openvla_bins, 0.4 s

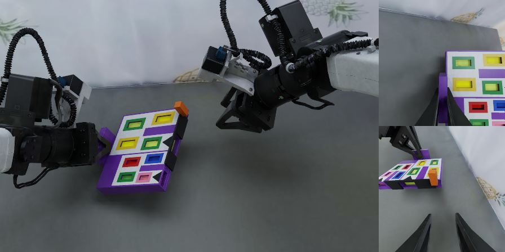R 61 -22 873, -64 33 69, 23 -78 59, 42. L -152 36 898, 53 6 85, 85 -10 -52, 12. Camera 808, 0 -58 -81

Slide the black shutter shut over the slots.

117 123 159 129 101 142 117 122 123 132 131 84 146 0
